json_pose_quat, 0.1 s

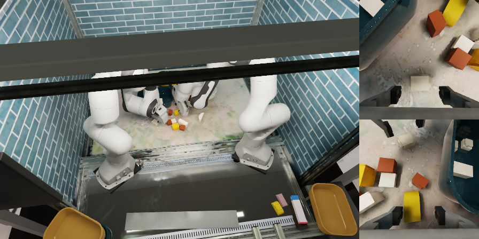R 356 4 52, 6 22 -97, 96 24 11, 52. L 286 165 47, -2 1 -100, -71 -70 1, 63. Camera -571 113 1191, 59 -8 -81, -13 -99 0
{"right": {"position": [0.356, 0.004, 0.052], "rotation": [0.043, -0.606, -0.787, -0.106], "gripper": 0.052}, "left": {"position": [0.286, 0.165, 0.047], "rotation": [0.001, -0.922, 0.386, 0.011], "gripper": 0.063}}

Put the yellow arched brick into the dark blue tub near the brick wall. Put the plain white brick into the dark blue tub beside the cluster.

{"right": {"position": [0.348, 0.004, 0.053], "rotation": [0.046, -0.589, -0.799, -0.115], "gripper": 0.053}, "left": {"position": [0.284, 0.167, 0.049], "rotation": [0.001, -0.924, 0.382, 0.001]}}
